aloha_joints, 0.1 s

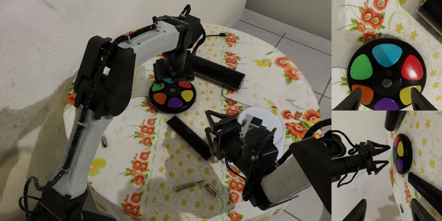R joints 35 105 22 72 -10 89, 325 -11 103, 70 69 -18, -13 -12 -98, 64. L joints -20 133 116 -62 -9 -41, 477 131 70, 23 9 -97, 38 -92 0, 72. Camera -120 -2 719, 59 15 -80, 26 -97 0
[-0.341, 2.322, 2.026, -1.090, -0.160, -0.717, 0.76, 0.602, 1.832, 0.389, 1.261, -0.170, 1.548, 0.68]

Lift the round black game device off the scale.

[-0.339, 2.328, 2.025, -1.098, -0.160, -0.716, 0.75, 0.605, 1.830, 0.395, 1.271, -0.168, 1.548, 0.66]
